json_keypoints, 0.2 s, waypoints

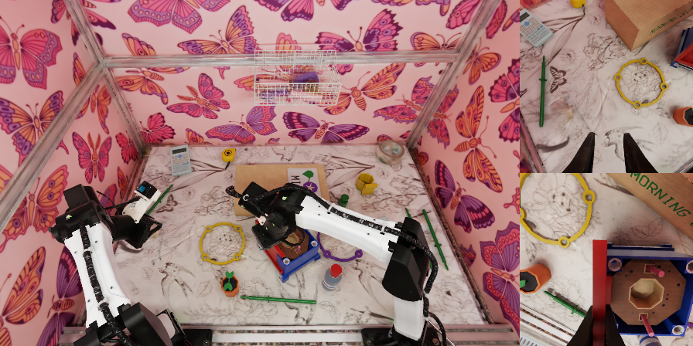R 239 44 144, 18 13 -98, 53 -85 -1, 10. L 248 352 218, 54 -36 -77, -55 -84 0, 27. Camera -128 62 880, 64 1 -77, 0 -100 -1
{"right": {"points": [217.0, 28.8, 261.3, 230.8, 56.6, 144.5, 246.5, 31.3, 144.1]}, "left": {"points": [183.5, 394.3, 310.1, 234.9, 331.8, 218.4, 261.0, 371.5, 218.2]}}

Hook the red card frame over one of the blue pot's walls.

{"right": {"points": [212.5, 28.2, 253.7, 228.7, 49.8, 136.3, 239.3, 32.8, 136.4]}, "left": {"points": [182.9, 394.2, 310.4, 235.4, 331.8, 219.2, 261.2, 371.8, 219.1]}}
